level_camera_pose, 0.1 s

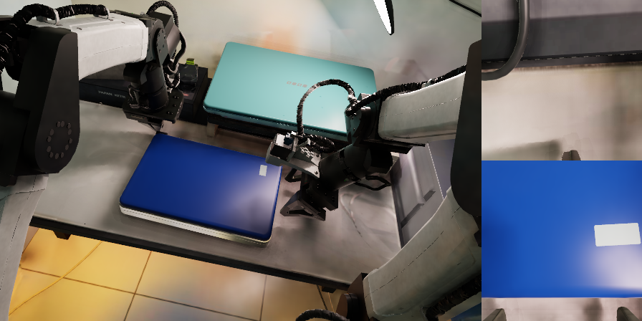R 147 507 367, -55 83 11, 21 0 98, 76. L -115 510 519, 4 98 21, 98 0 -19, 0. Camera 538, 8 75 65, 99 -11 0
R537627342445583511521500598076 L471627380504598521598500481000

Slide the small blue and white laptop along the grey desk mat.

R535626342443581511520501598076 L472627381504597523598500482000
